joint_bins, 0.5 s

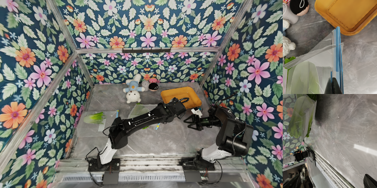R joints -26 90 54 -77 -54 -29, 223 -262 137, 12 83 -55, -6 -54 -84, 84. L joints -65 120 115 -62 -33 -20, 290 -97 201, 65 -6 -76, -48 -80 -35, 1. Camera -124 52 890, 64 1 -77, 0 -100 -1

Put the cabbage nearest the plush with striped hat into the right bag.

128 128 128 128 128 128 221 118 168 142 128 97 104 0
